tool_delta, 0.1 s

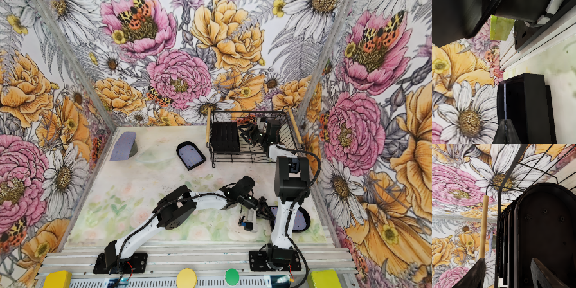R 126 720 683, -74 25 62, 32 95 1, 53. L 235 834 280, 82 20 -53, -24 97 -1, 2. Camera 890, -1 77 64, 100 1 0

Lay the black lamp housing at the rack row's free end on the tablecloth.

R514490531504505495501 L496499502501499499498
